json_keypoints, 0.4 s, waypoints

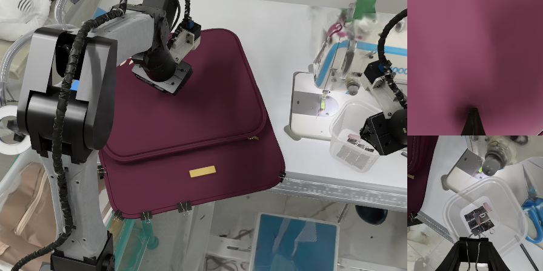R 336 -182 119, 45 29 -84, 56 -83 1, 32. L 414 202 73, 30 -13 -94, -42 -91 -1, 0. Camera -211 28 821, 57 10 -82, 17 -99 0
{"right": {"points": [281.7, -216.8, 220.2, 321.4, -160.0, 118.9, 350.2, -203.2, 119.2]}, "left": {"points": [377.7, 217.6, 186.5, 409.8, 192.8, 73.1, 418.1, 211.0, 73.3]}}

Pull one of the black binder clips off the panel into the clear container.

{"right": {"points": [304.2, -231.4, 203.6, 346.9, -170.5, 106.7, 377.0, -205.6, 109.0]}, "left": {"points": [379.5, 217.0, 178.4, 411.5, 191.6, 65.1, 420.1, 210.2, 65.2]}}
